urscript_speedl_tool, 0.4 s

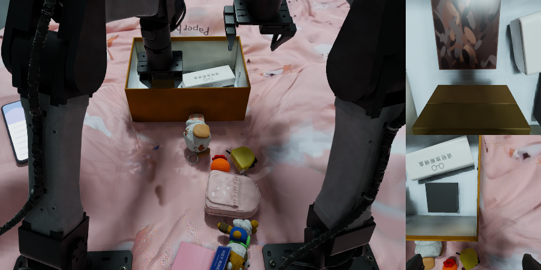R 112 349 524, -4 98 20, 100 3 6, 89. L -86 486 541, 1 99 11, 100 -1 5, 56. Camera 677, 2 78 62, 100 -2 0

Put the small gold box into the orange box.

speedl(in_tool([0.000, 0.000, 0.001, 0.00, 0.00, 0.00]), a=5) # right
rq_move(10) # right
speedl(in_tool([-0.006, -0.001, 0.022, 0.00, -0.01, 0.00]), a=5) # left
rq_move(109) # left
